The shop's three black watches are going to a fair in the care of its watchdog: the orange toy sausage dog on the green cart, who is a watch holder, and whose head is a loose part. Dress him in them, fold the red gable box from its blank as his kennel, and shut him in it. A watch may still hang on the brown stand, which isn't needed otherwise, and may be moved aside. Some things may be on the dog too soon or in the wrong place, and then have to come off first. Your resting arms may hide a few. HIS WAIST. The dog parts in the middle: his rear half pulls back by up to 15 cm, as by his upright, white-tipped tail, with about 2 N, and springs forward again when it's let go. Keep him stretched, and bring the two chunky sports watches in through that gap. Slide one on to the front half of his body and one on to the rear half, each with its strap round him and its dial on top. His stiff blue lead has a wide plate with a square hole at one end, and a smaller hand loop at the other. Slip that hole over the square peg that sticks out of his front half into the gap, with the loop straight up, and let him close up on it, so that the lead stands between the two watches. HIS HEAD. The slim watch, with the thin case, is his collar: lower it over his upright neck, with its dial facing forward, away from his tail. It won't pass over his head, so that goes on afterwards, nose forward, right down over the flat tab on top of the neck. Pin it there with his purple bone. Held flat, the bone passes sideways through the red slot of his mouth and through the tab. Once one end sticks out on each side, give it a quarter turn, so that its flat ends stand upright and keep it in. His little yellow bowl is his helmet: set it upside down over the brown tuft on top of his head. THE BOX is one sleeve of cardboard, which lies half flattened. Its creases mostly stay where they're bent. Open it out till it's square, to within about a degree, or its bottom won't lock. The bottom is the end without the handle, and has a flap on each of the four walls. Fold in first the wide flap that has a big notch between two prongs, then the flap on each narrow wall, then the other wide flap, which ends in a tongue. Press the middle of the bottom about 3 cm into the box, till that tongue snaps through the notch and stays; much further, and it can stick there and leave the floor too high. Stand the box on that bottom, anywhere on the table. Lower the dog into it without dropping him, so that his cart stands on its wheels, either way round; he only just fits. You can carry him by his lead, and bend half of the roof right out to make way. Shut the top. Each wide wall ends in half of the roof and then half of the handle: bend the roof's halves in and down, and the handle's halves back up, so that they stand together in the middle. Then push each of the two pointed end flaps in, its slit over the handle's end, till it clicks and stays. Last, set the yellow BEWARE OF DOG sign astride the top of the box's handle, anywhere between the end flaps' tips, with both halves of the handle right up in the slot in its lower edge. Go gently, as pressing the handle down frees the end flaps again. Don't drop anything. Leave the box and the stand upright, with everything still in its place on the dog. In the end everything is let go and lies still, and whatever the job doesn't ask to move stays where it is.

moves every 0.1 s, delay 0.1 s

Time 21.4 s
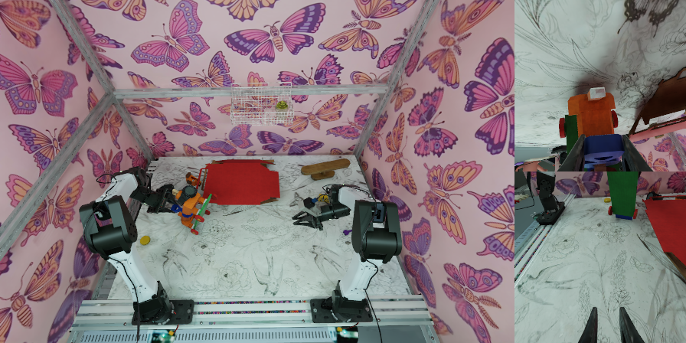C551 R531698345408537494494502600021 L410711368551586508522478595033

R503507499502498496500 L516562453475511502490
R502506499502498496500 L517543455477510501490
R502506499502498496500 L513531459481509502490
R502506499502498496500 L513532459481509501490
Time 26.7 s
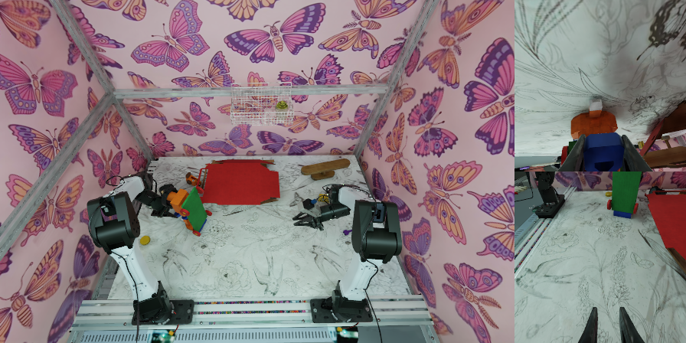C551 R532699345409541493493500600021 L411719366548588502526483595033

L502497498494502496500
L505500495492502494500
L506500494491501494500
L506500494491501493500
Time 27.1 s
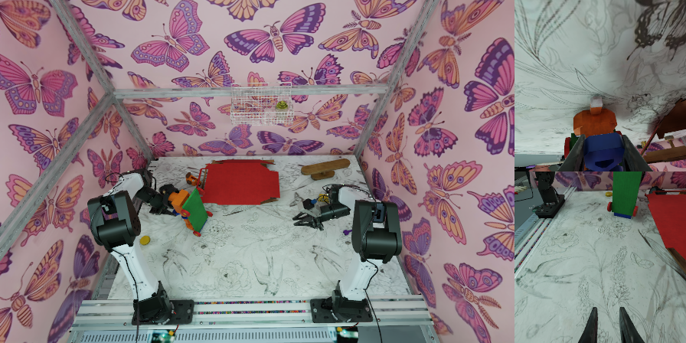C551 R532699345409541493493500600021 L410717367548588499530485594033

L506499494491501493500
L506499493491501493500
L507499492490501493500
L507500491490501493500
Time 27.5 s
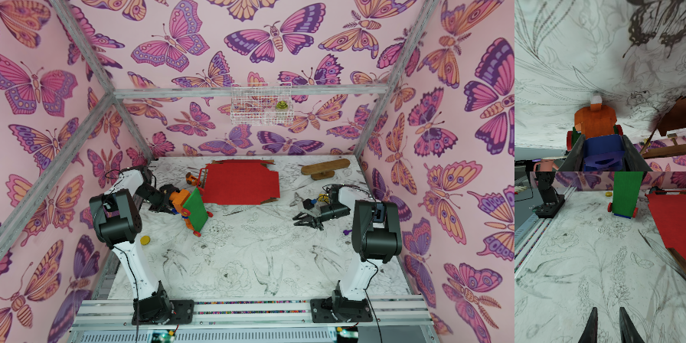C551 R532699345409541493493500600021 L409715368549587495533487594033

L506501491489500493500
L506502491489500493500
L506502491488500493500
L505502491488501493500
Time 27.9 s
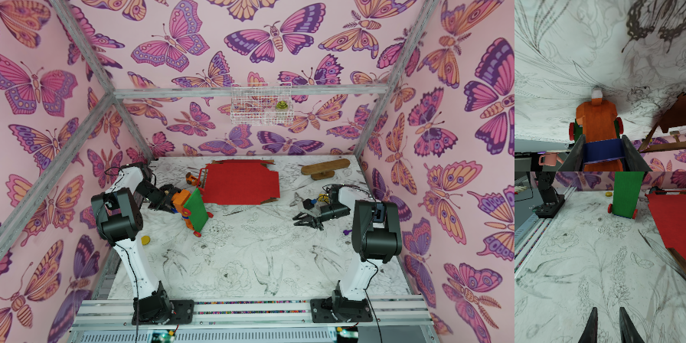C551 R532699345409541493493500600021 L409714368550586490534491593033

L505503491489501493500
L505502491489501493500
L504501490489501494500
L504502490490500494500
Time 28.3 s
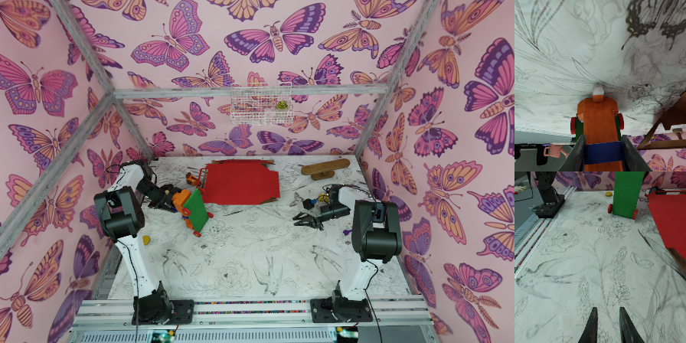C551 R532699345409541493493500600021 L409713369553584485537494593033

L504502489491499495500
L504502489492499496500
L504502489492498496500
L503502489492498496500
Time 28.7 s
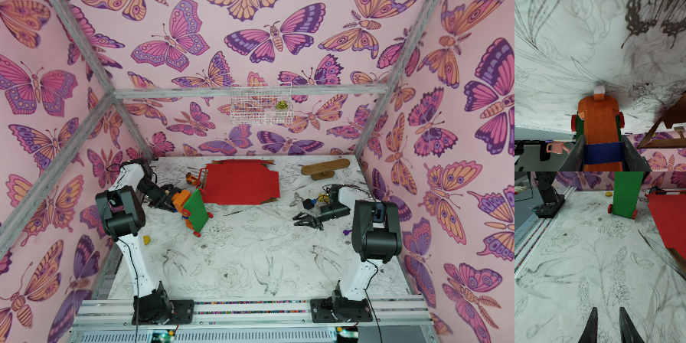C551 R532699345409541493493500600021 L409713369553583484537494593033

L503502489492498496500
L503502490492498496500
L503503490492498496500
L503503490492498497500
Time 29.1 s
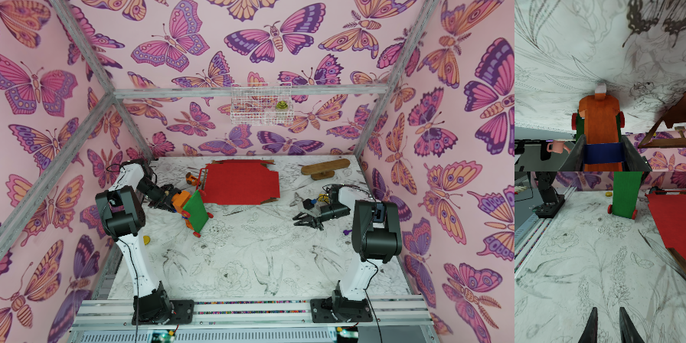C551 R532699345409541493493500600021 L410713369553583483538494592032

L503503491492498497500
L503503491492498497500
L503503491492498497500
L503503491492498497500
L503503491492498497500
L503503491493498497500
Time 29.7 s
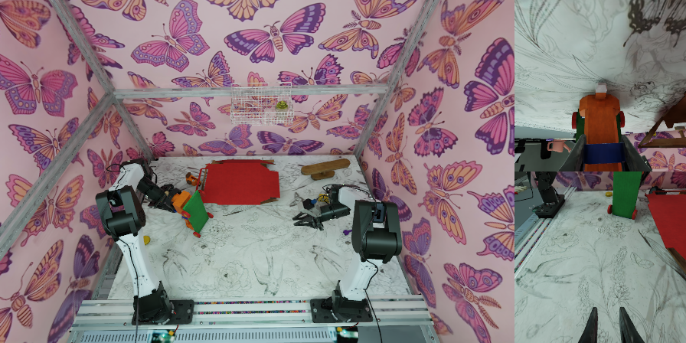C551 R532699345409541493493500600021 L410713369554583483538495593032

L503503491493498497500
L503503491493498497500
L503503491493498497500
L503503491493498497500
L503503491493498497500
L503503491494498497500
L504502492495499498500
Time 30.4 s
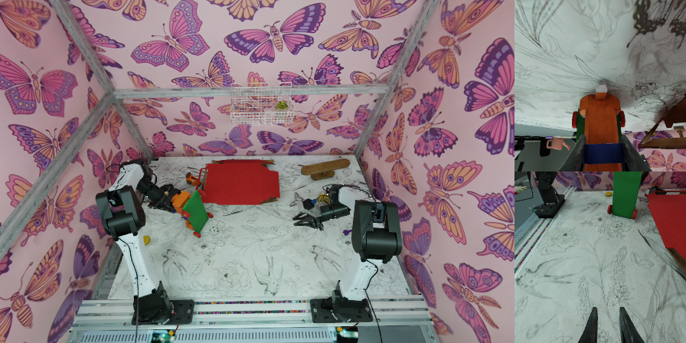C551 R532699345409541493493500600021 L409713368555581482536496593032

L504502493496500499500
L504502494496500499500
L503502494496500499500
L503502494496500499500
L503502494496500499500
L503501496497500499490
L502501497498500500490
L501500499499500500490
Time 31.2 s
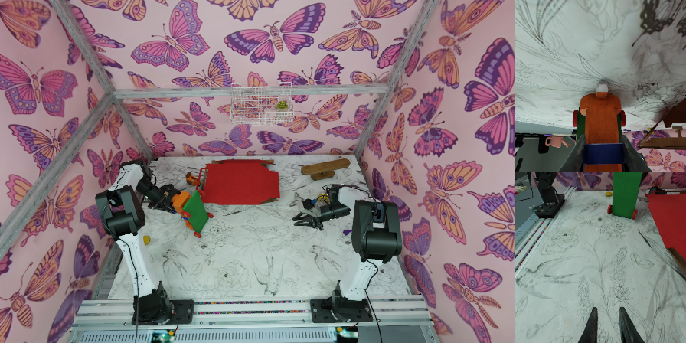C551 R532699345409541493493500600021 L409713368556581482535497593032

L499500500500500500490
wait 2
L503495500502501504490
L507491499504502508490
L510485498506503513490
L512480498508505517490
L516478498510507520490
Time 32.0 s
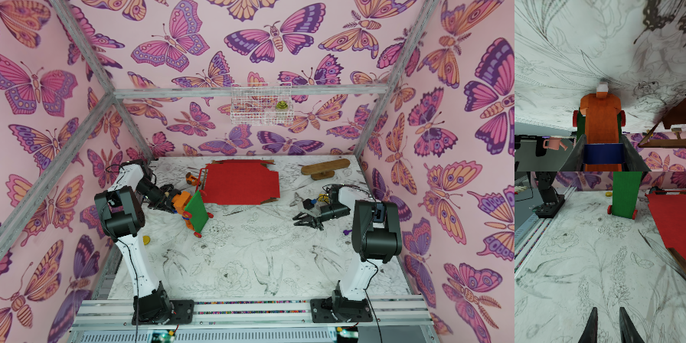C551 R532699345409541493493500600021 L411711367550585484536497593032

L517478497510507519490
L518480495510507518490
L518481494509507517490
L519482493510507516490
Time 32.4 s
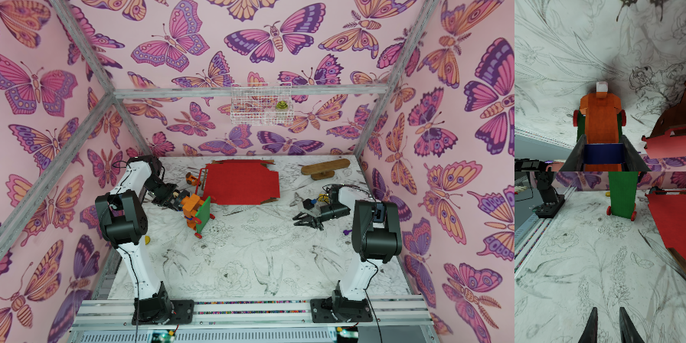C551 R532699345409541493493500600021 L416706367532594489543496590032

L520482492510507516490
L520482491510508515490
L520483490510508515490
L519483489511509515490
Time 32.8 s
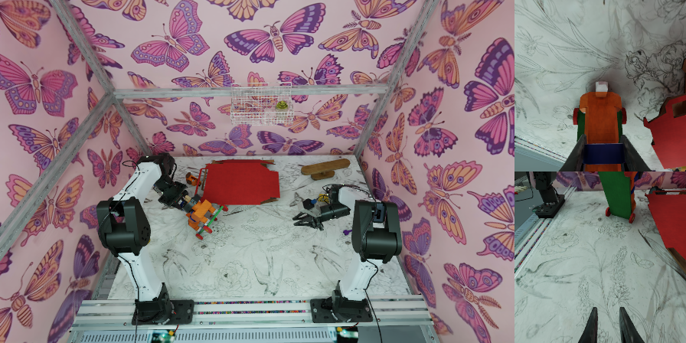C551 R532699345409541493493500600021 L424702364518598494551496586032

L516483490512509515490
L514482491513509515490
L511481493514508515490
L511478496516508515490
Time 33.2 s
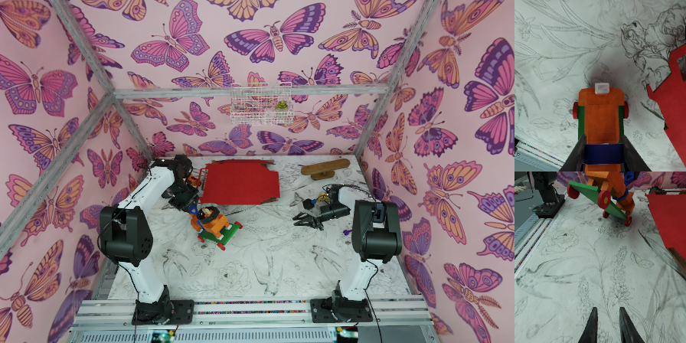C551 R532699345409541493493500600021 L433700359507600497561498579032

L510476499518509515490
L511474501520509515490
L512474502521509514490
L514474503522510512490
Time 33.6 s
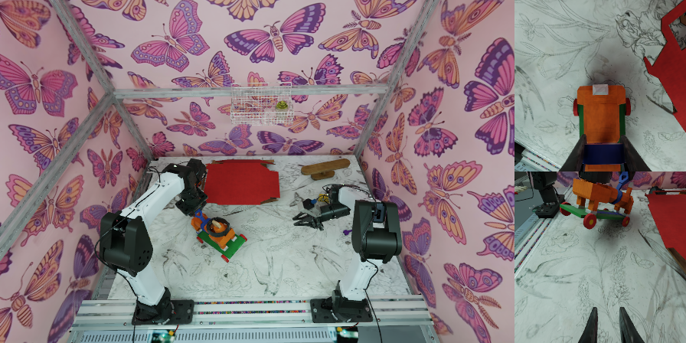C551 R532699345409541493493500600021 L438698355492600506569501573032

L516474503522510510490
L517474503522510509490
L519473503523511508490
L520473504524511507490
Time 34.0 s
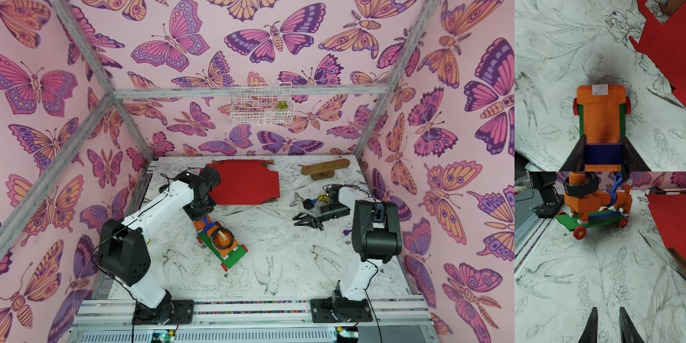C551 R532699345409541493493500600021 L444697351482597516577504564032

L520472506525511506490
L519472508526511505490
L519471509527511504490
L518471510528511503490
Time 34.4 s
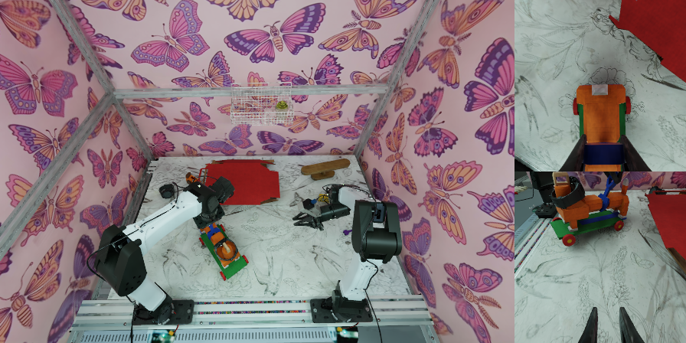C551 R532699345409541493493500600020 L451697346477593527585505553032

L520471511528512502490
L520470512529512501490
L520470513529513500490
L521470514529513499490
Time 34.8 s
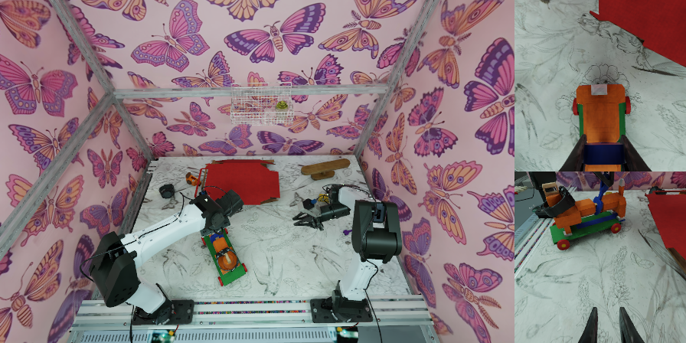C551 R532699345409541493493500600020 L455696342477588540591505541032

L521470514528514498490
L522471515528515498490
L523472515528516498490
L522472514527516497490
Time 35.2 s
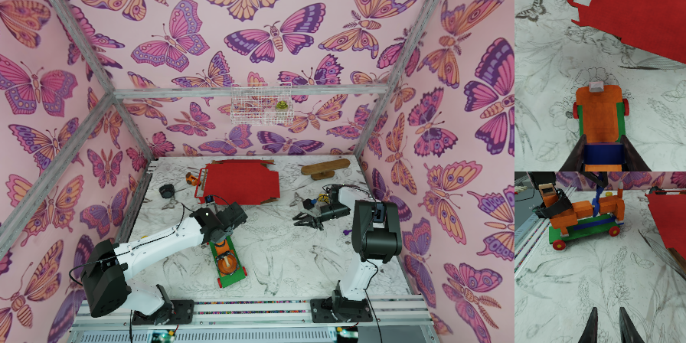C551 R532699345409541493493500600020 L459696340482582554596502528032

L522474514525515497490
L520474515522512496490
L521475515520513495490
L521476515519514495490
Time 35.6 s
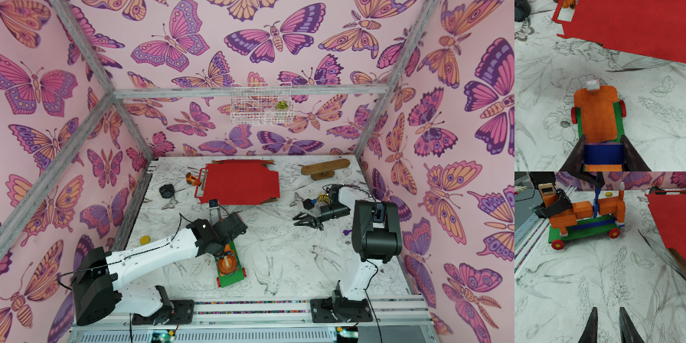C551 R532699345409541493493500600020 L462695339488576564599502516032

L521477514518513494490
L522478513518513494490
L523478512517514493490
L520479512516511493490
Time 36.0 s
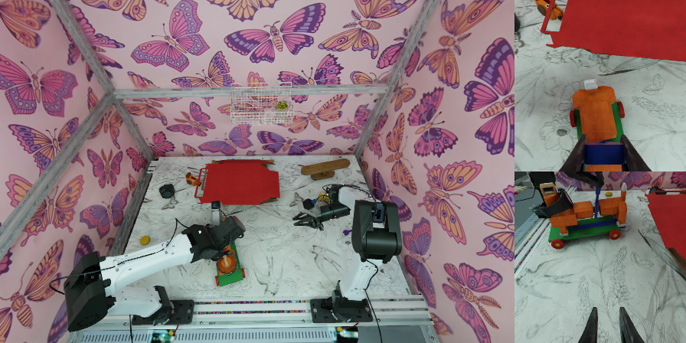C551 R532699345409541493493500600020 L463695339495572569600501505032

L518479512514508493490
L517479511512505494490
L516479511511504494490
L515479511511503493490
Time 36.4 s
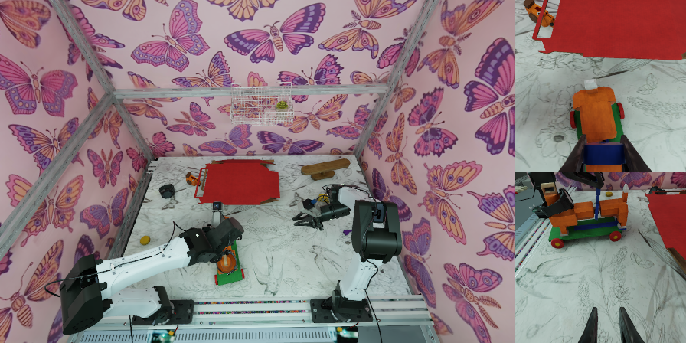C551 R532699345409541493493500600020 L464694339498571570600501501032

L515479511511503493490
L515479511511503493490
L515479511511503493490
L515479511511503493490
L515479511511503493490
L513479511511502493490
L511480511510501492490
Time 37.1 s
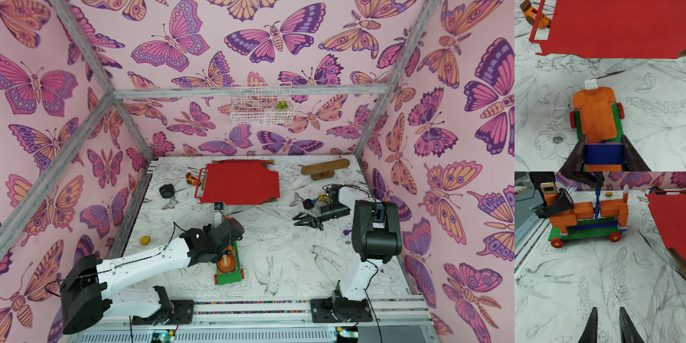C551 R532699345409541493493500600020 L466694339500570571600502497032

L509480511510499492490
L508481511509498492490
L508481511509498492490
L508481510509498492490
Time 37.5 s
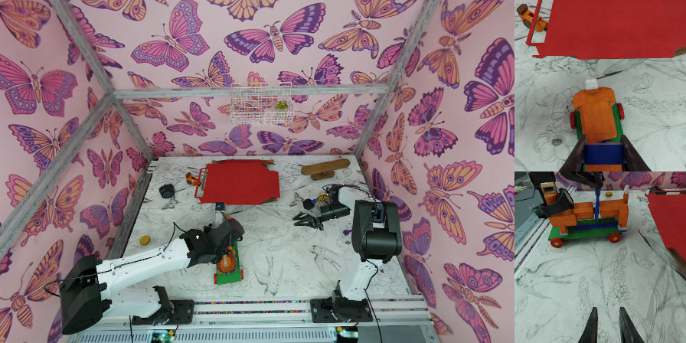C551 R532699345409541493493500600020 L466694339501570572600503496032

L509476510509499491490
L509472510509501491490
L513471510510507491490
L515470510510512490490
L517470511511516489490
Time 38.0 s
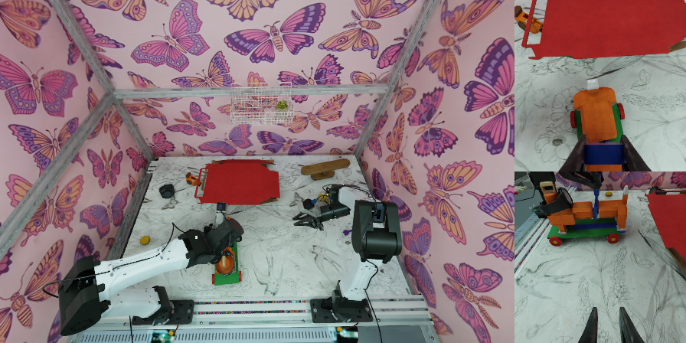C551 R532699345409541493493500600020 L467694338506571570599504487032

L521469512512518488490
L522468515512519487490
L525468516512520486490
L526467516511521485490
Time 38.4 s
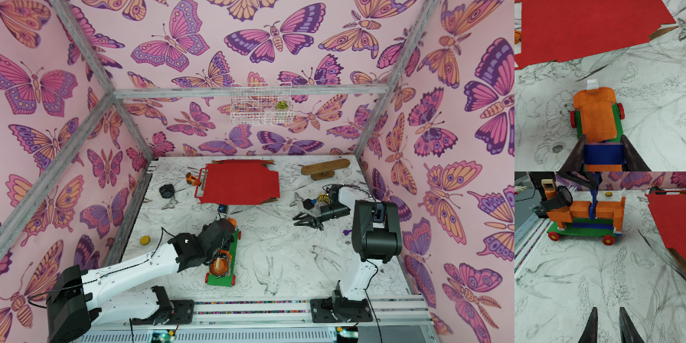C551 R532699345409541493493500600020 L468694337520571568595504469032

L528467516511522485490
L529466516511523484490
L530466515511524484490
L530465515510525484490
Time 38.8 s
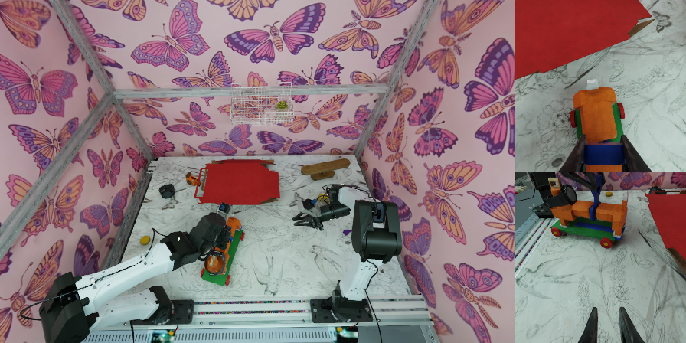C551 R532699345409541493493500600020 L470694338534572561587501451032

L531465515510525484490
L530465515511525484490
L532464515511526484490
L533464514510527484490
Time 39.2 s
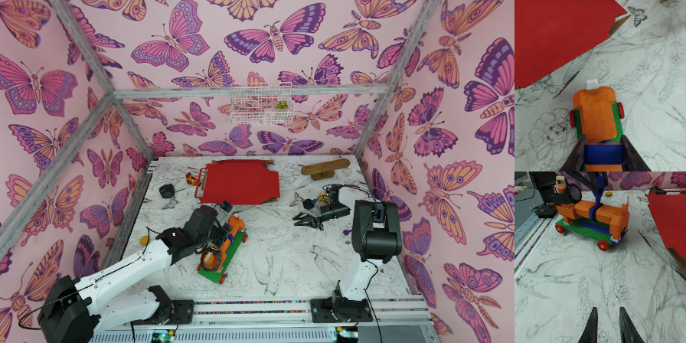C551 R532699345409541493493500600020 L471695339547572552576498435032

L534465513510528484490
L534465510509529484490
L534465507509529484490
L533466505508529484490
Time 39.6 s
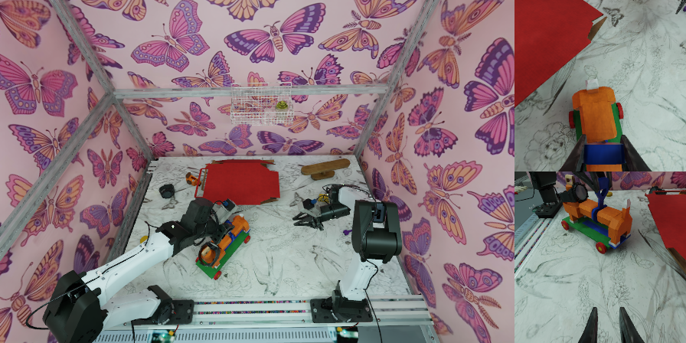C551 R532699345409541493493500600020 L474695341558571540560496420032

L532466502507529484490
L532467500506529484490
L531467498505530484490
L530469496505530484490
